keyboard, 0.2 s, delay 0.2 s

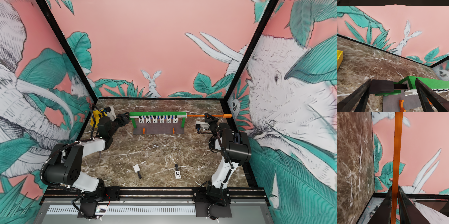R 270 737 572, -29 1 96, 0 -100 1, 13. L -291 721 552, 22 24 95, 87 -49 -8, 90. Camera 897, 1 78 63, 100 -1 0

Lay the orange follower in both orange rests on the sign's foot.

R> x1 L> d5
